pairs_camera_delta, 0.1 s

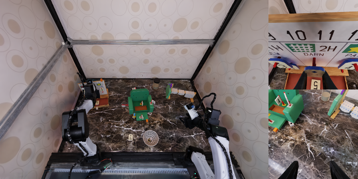R 338 184 767, -35 -8 93, 88 -37 30, 55. L -338 21 954, -23 -25 94, 97 -15 19, 29. Camera 884, 1 -64 -77

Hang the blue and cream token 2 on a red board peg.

R: rotation rx=+0.1 ry=-0.1 rz=+0.0 grip=+1 | L: position x=-2 y=+0 z=+7 rotation rx=-0.6 ry=-0.1 rz=-0.3 grip=-29
